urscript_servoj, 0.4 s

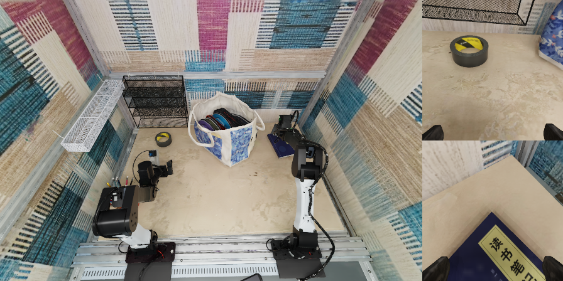R joints -5 143 116 -18 21 19, 629 -423 53, 62 -42 -66, -55 -84 2, 93. L joints 4 90 25 41 11 -3, 398 306 89, 91 -11 -39, -7 -99 12, 97. Camera -134 53 879, 65 -1 -76, -2 -100 0
servoj([-0.0942, 2.5029, 2.0183, -0.3186, 0.3687, 0.3307]) # right
rq_move(11) # right
servoj([0.0752, 1.5745, 0.4417, 0.7093, 0.1873, -0.0529]) # left
rq_move(1) # left

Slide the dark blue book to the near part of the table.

servoj([-0.1248, 2.7108, 2.3058, -0.3800, 0.3270, 0.2846]) # right
rq_move(13) # right
